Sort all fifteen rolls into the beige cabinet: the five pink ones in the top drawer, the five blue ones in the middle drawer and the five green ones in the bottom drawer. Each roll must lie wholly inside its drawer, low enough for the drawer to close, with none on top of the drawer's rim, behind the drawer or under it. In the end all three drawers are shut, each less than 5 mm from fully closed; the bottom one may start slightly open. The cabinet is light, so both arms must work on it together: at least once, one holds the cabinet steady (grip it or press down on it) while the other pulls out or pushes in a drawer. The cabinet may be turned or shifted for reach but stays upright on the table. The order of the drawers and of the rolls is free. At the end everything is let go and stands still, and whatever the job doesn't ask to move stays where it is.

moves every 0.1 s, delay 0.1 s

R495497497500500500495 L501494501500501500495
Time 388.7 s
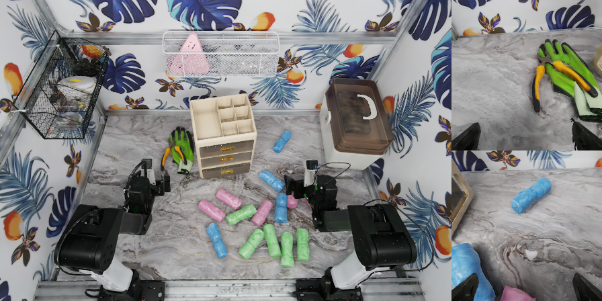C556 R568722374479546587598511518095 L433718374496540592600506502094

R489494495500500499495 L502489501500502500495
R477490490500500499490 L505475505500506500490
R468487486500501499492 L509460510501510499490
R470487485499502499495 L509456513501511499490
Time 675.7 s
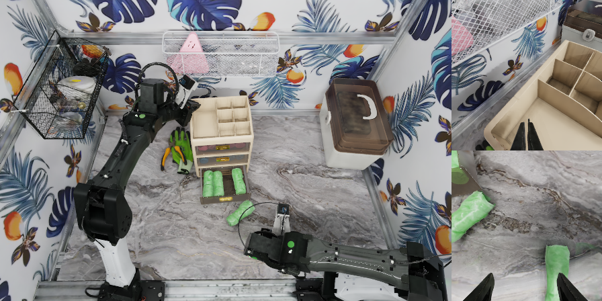C556 R542712314508582557599500486063 L477664407564544563569504427005

R531498479501505498500 L497526496490499502500
R524497487501505498500 L497526495490499502500
R522501490501504497500 L497526495490499502500
R520503491501504497500 L497526495490499502500
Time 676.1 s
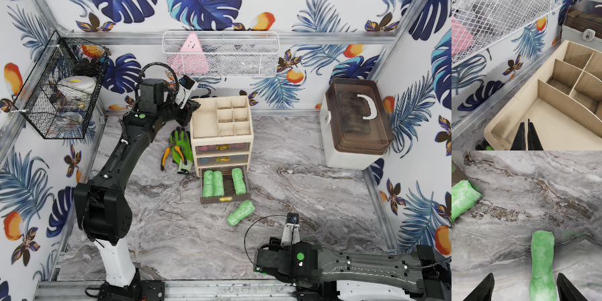C556 R547712309509582557599500484063 L477664407564544563569504427005

R519504491501503497500 L497526496490499502500
R517502493501503498500 L497526495490499502500
R515502496501502498500 L497526495490499502500
R513503498 L497526496490499502500
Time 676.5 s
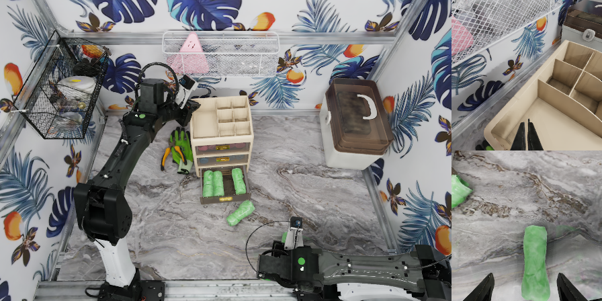C556 R549714307510582557599500483063 L477664407564544563569504427005

R511505499 L497526495490499502500
R508506500 L497526495490499502500
R506503500 L497526496490499502500
R505500500 L497526496490499502500
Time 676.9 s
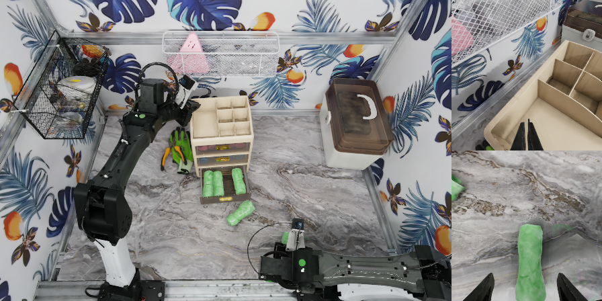C556 R551717306511582556599498483063 L477664407564544563569504427005

R505498500 L497526496490499502500
R506498500 L497526496490499502500
R506498500 L497526496490499502500
R506498500 L497526496490499502500
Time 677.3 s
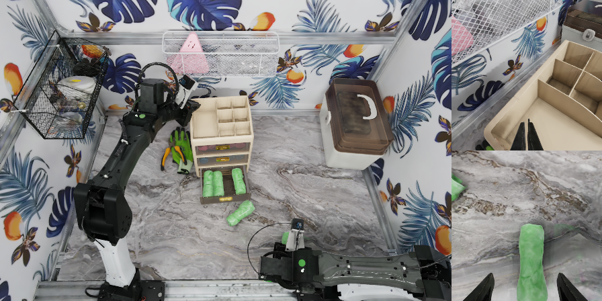C556 R550717307510582557599499483063 L477664407564544563569504427005

R507498500 L497526496490499502500
R507498500 L497526496490498502500
R507498500 L497526496490498502500
R507498500 L497526496490499502500
R507498499 L497526495490499502500
R507498499 L497526495490499502500
R506498500 L497526496490499502500
R506498500 L497526495490499502500
R505499500 L497526495490499502500
R505499499 L497526496490499502500
R505499499 L497526496490499502500
R505499499 L497526495490499502500
R506499500 L497526495490499502500
R506499500 L497526496490499502500
R505499500 L497526495490499502500
R505498499 L497526495490499502500
R505498499 L497526496490499502500
R505498499 L497526496490499502500
R505498500 L497526496490499502500
R505504500 L497526496490499502500
R506510500 L497526496490499502500
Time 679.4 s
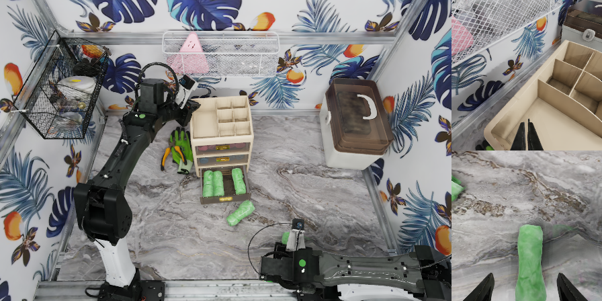C556 R551717307511581557598499483063 L477664407564544563569504427005

R506521501 L497526496490498502500
R504528502 L497526496490498502500
R500529503 L497526495490499502500
R497526504 L497526495490499502500
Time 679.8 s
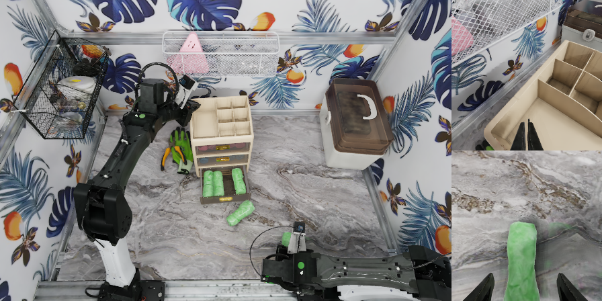C556 R554725306514581557598495482063 L477664407564544563569504427005

R493520505501499503500 L497526495490499502500
R493517505501499503500 L497526496490499502500
R494513504 L497526495490499502500
R495510503 L497526495490499502500
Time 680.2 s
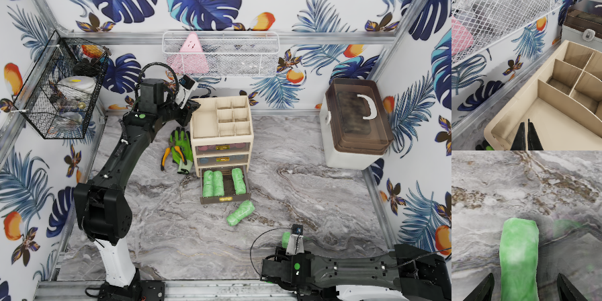C556 R554732307513581557598497482063 L477664407564544563569504427005

R496505502 L497526496490499502500
R497502502 L497526495490499502500
R499500501500499500495 L497526495490499502500
R500500501500499499495 L497526496490499502500
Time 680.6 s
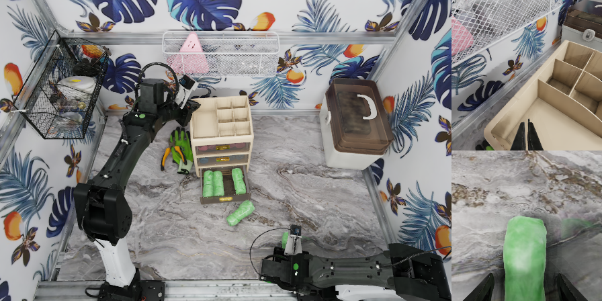C556 R553733308511581557598499483062 L477664407564544563569504427005

R502500500500500499490 L497526496490499502500
R502500500500500499490 L497526496490499502500
R502500500500500499490 L497526496490499502500
R502500500500500499490 L497526495490499502500
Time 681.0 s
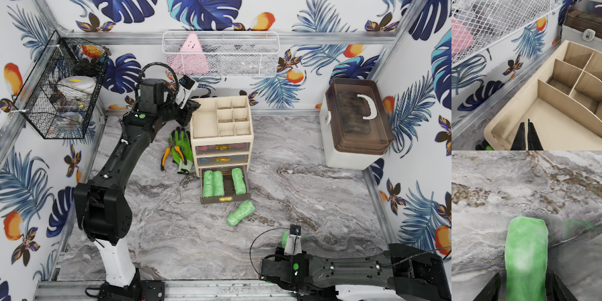C556 R552733308511581557599499483048 L477664407564544563569504427005

R502500500500500499490 L497526496490499502500
R502500500500500499490 L497526496490499502500
R502500500500500499490 L497526496490499502500
R502500500500500499490 L497526496490499502500
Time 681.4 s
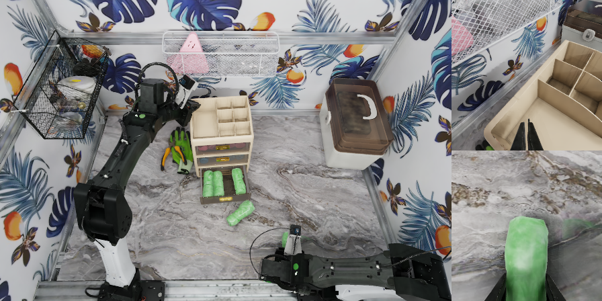C556 R552733308511581557599499483033 L477664407564544563569504427005

R502500500500500499490 L497526496490498502500
R502500500500500499490 L497526496490498502500
R502500500500500499490 L497526495490499502500
R502500500500500499490 L497526496490499502500
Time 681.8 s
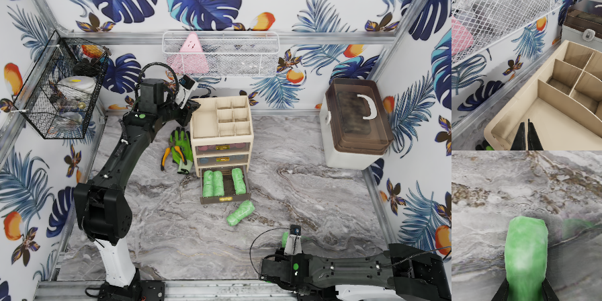C556 R553733308511581557599499483027 L477664407564544563569504427005

R502500500500500499495 L497526495490499502500
R501500500500500499495 L497526495490499502500
R501494500500500499495 L497526496490499502500
R501489500500500499505 L497526496490499502500
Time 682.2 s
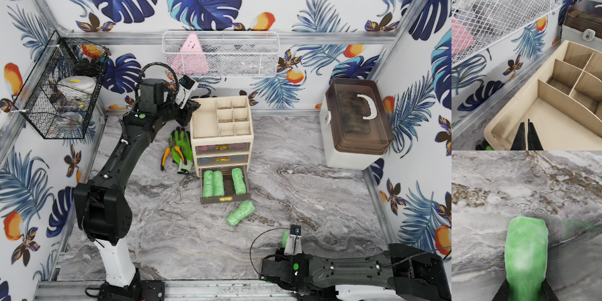C556 R553733308511581557598498483027 L477664407564544563569504427005

R496482504500499500500 L497526495490499502500
R488476510501498502500 L497526495490499502500
R476472519501496503500 L497526495490499502500
R470472525502495502500 L497526496490499502500
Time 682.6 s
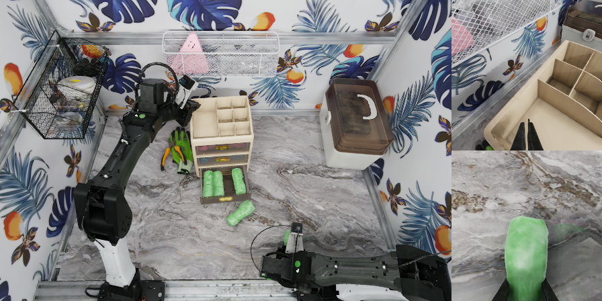C556 R553730309513581557598496482027 L477664407564544563569504427005

R469475525501494501500 L497526496490499502500
R466476527502493501500 L497526496490499502500
R463475529502492502500 L497526496490499502500
R460473531502492504500 L497526496490499502500
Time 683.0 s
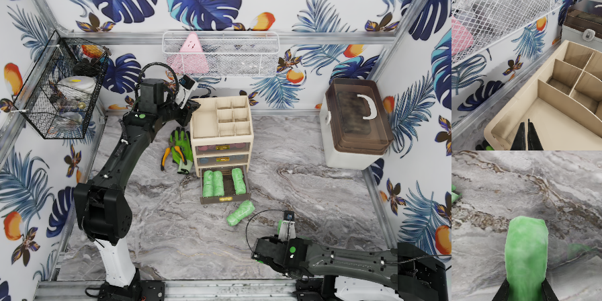C556 R546722317514581557599494485027 L477664407564544563569504427005

R466479523502493505500 L497526496490499502500
R466479523502493505500 L497526496490499502500
R464479524501493504500 L497526496490499502500
R459474530501493505500 L497526496490498502500
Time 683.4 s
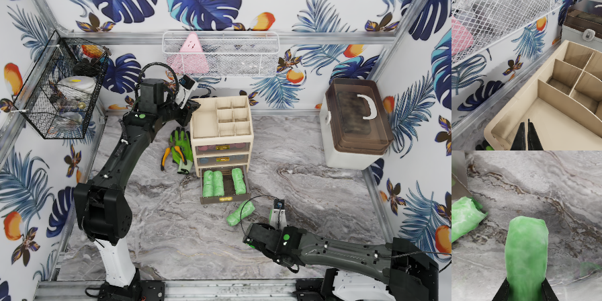C556 R541718324512580559599493489027 L477664407564544563569504427005

R465479523501494506500 L497526496490498502500
R465481523500493506500 L497526496490499502500
R463483525500493505500 L497526496490499502500
R457480531500492506500 L497526495490499502500
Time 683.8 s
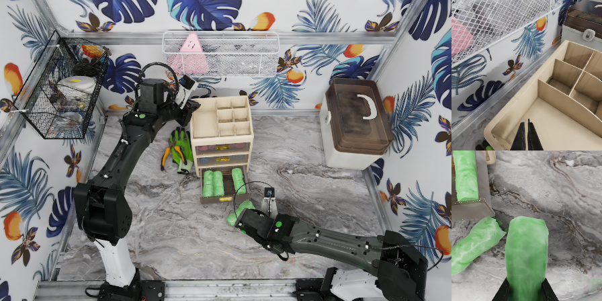C556 R533713332511580560599492494028 L477664407564544563569504427005

R463483524500493507500 L497526495490499502500
R462485525500493507500 L497526495490499502500
R461487528500493507500 L497526496490499502500
R455487535500493507500 L497526496490499502500
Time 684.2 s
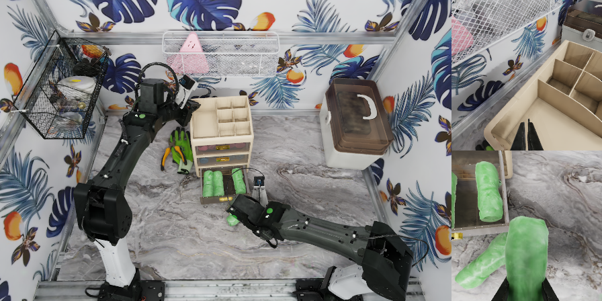C556 R526710340509580559600491498028 L477664407564544563569504427005

R462488527500494508500 L497526496490499502500
R461488527501494508500 L497526496490499502500
R459489529501494508500 L497526495490499502500
R454489537501494507500 L497526496490499502500
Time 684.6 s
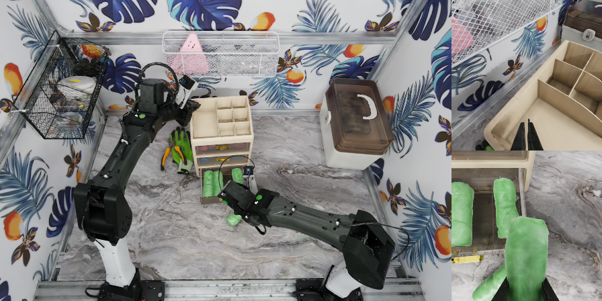C556 R518709348506581559600491501028 L477664407564544563569504427005

R462490528501495508500 L497526496490499502500
R464491527501494508500 L497526496490499502500
R466492524500494507500 L497526496490499502500
R463491528500495507500 L497526496490499502500
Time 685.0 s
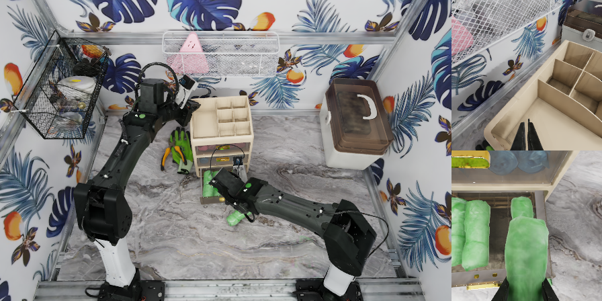C556 R511709356504581558600491504028 L477664407564544563569504427005

R467492524500496507500 L497526496490498502500
R473496518500496507500 L497526496490499502500
R477499515500496507500 L497526496490499502500
R479500514501496507500 L497526495490499502500
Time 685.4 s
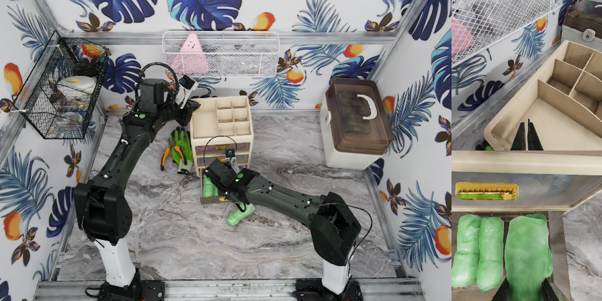C556 R506710361504582557599492506028 L477664407564544563569504427005

R478498514501497507500 L497526495490499502500
R477497512502497508500 L497526496490499502500
R477497512503498509500 L497526496490499502500
R479499510503498509500 L497526496490499502500
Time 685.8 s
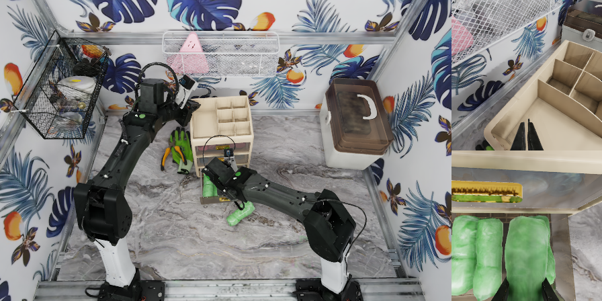C556 R506712363504582557599490507028 L477664407564544563569504427005

R480500510502498508500 L497526496490499502500
R482500508502498508500 L497526496490499502500
R483500507501498507500 L497526496490499502500
R483497506502498508500 L497526496490499502500
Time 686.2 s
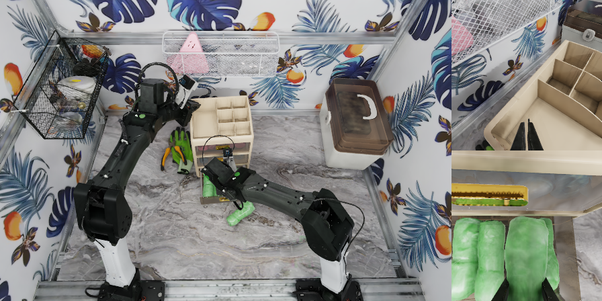C556 R505713364503582557599491507028 L477664407564544563569504427005

R484497506501498508500 L497526496490499502500
R484498506501498507500 L497526496490498502500
R484498505501498507500 L497526496490498502500
R484498505501498507500 L497526496490499502500
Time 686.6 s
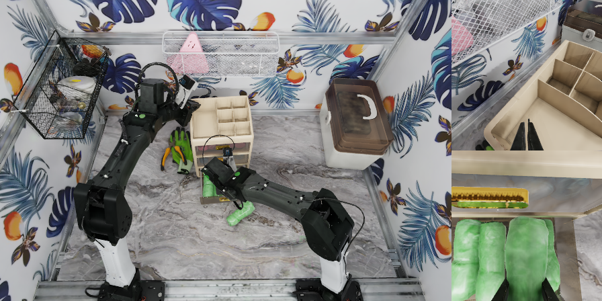C556 R505713364503582557599492507028 L477664407564544563569504427005

R484498505501498507500 L497526495490499502500
R484498505501498507500 L497526495490499502500
R484498505501498507500 L497526496490499502500
R484498505501498507500 L497526495490499502500
R486497505501498506500 L497526495490499502500
R489496504501498505500 L497526495490499502500
R492495503502499503500 L497526496490499502500
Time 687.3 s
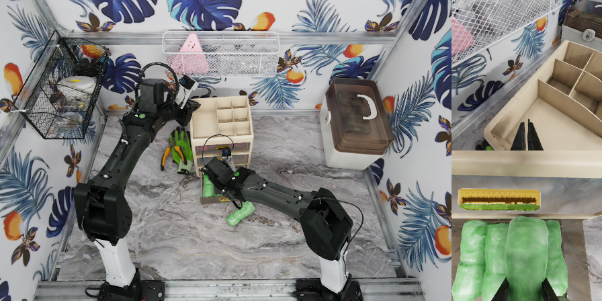C556 R502713365499582557600496508028 L477664407564544563569504427005

R494495503502499503500 L497526495490499502500
R495495502 L497526496490499502500
R496496502 L497526496490499502500
R497496501 L497526496490499502500
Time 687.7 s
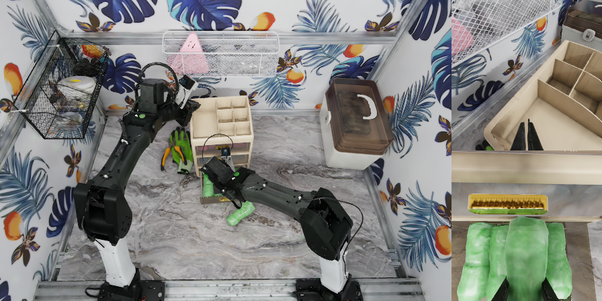C556 R501713365498582558600497509028 L477664407564544563569504427005

R498496501 L497526496490499502500
R498497500 L497526496490499502500
R498497500 L497526496490499502500
R498497501 L497526496490499502500
R498497500 L497526496490499502500
R498497500 L497526496490498502500
R498497500 L497526496490498502500
R498501500 L497526496490499502500
R498506501 L497526496490499502500
R498514500 L497526495490499502500
R499522500 L497526495490499502500
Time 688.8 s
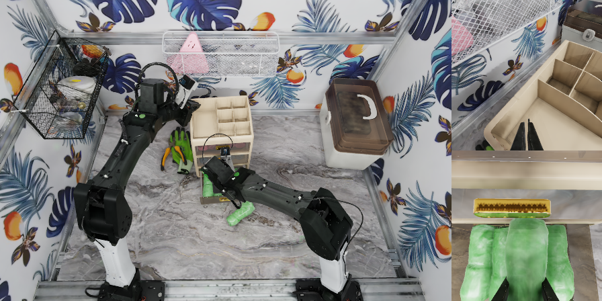C556 R501713366496581559600498509028 L477664407564544563569504427005

R500527500 L497526495490499502500
R499527502 L497526496490499502500
R499521503 L497526496490499502500
R498516505 L497526495490499502500
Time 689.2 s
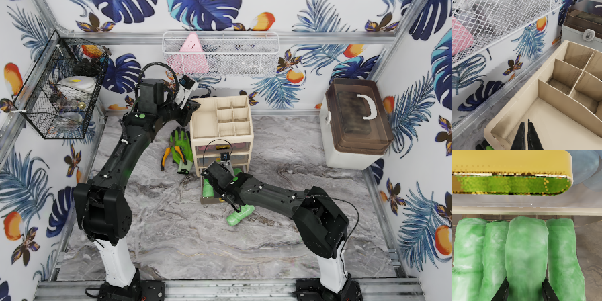C556 R501722365497582558600497509028 L477664407564544563569504427005

R498509504 L497526495490499502500
R499505503 L497526495490499502500
R500503501500500500514 L497526496490499502500
R501504499500500500512 L497526496490499502500
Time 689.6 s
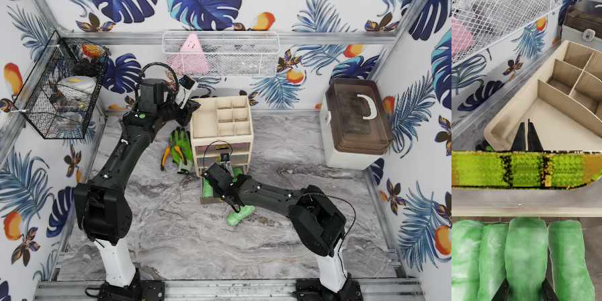C556 R501723366496581559600498509032 L477664407564544563569504427005

R501504499499500499507 L497526496490499502500
R501504498 L497526495490499502500
R502504498 L497526496490499502500
R502504498 L497526496490499502500
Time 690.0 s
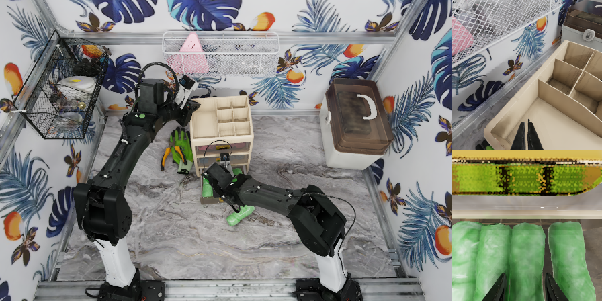C556 R500723367496581559600499509040 L477664407564544563569504427005

R502499497 L497526496490499502500
R502493497 L497526496490499502500
R502480496 L497526496490498502500
R501465495 L497526496490498502500
R501463493500504501500 L497526496490499502500
R504464490499507502500 L497526495490499502500
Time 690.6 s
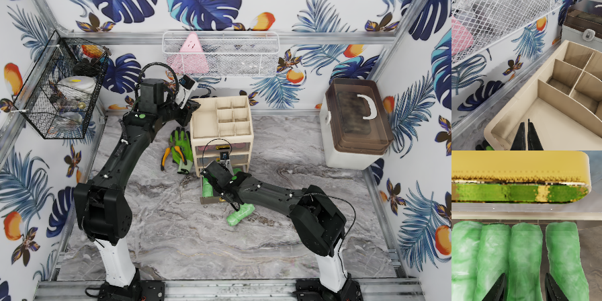C556 R500719367498582558600497509040 L477664407564544563569504427005

R508469483498514504516 L497526496490499502500
R510472478498519505516 L497526496490499502500
R511474476499524506509 L497526495490499502500
R513475477499527506500 L497526496490499502500
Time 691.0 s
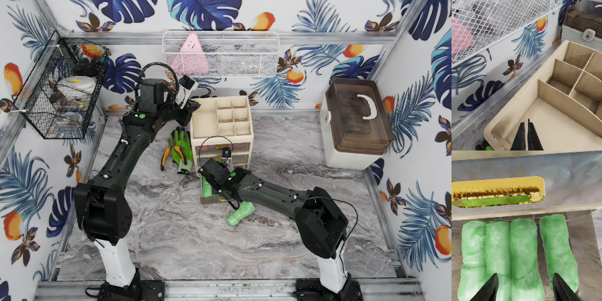C556 R501715362502584554600500496055 L477664407564544563569504427005

R514477480499529507500 L497526496490499502500
R515479482499529507500 L497526495490499502500
R517486481499529507500 L497526495490499502500
R517491479498529506500 L497526496490499502500
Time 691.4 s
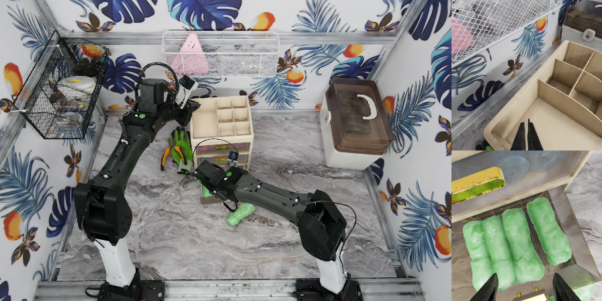C556 R503710358508585551595509471055 L477664407564544563569504427005

R519496473497529506500 L497526496490499502500
R519496470498528507500 L497526496490499502500
R521499464498528507500 L497526496490499502500
R523500459498527508500 L497526496490499502500
